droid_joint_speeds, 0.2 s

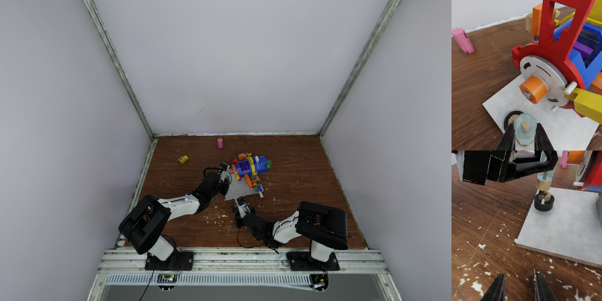R joints 69 101 25 49 33 19, 221 16 54, 78 49 -40, 51 -86 -5, 32. L joints -37 89 37 23 -6 -3, 352 64 112, 76 -44 -48, -50 -86 -1, 21. Camera -130 49 910, 64 2 -77, 0 -100 -2

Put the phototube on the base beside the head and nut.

[0.00, 0.00, 0.00, 0.00, 0.00, 0.00, 0.67, 0.07, 0.19, -0.15, 0.55, 0.07, 0.08, 0.92]
